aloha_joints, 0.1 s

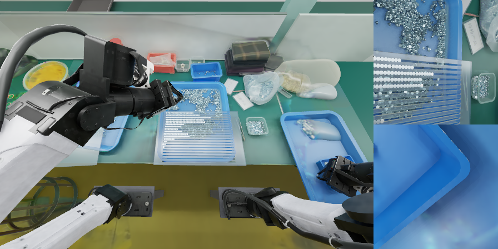R joints -69 86 50 -50 0 56, 93 -467 42, 3 -8 -100, -82 57 -7, 8. L joints -24 66 61 -41 18 -43, 278 52 225, 48 -55 -68, 3 -77 64, 62. Camera 52 2 559, 41 1 -91, 1 -100 0
[-0.418, 1.160, 1.069, -0.717, 0.315, -0.756, 0.67, -1.201, 1.498, 0.875, -0.874, 0.008, 0.983, 0.09]

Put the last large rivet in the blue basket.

[-0.418, 1.160, 1.069, -0.717, 0.315, -0.756, 0.67, -1.201, 1.537, 1.056, -0.939, 0.009, 0.896, 0.00]
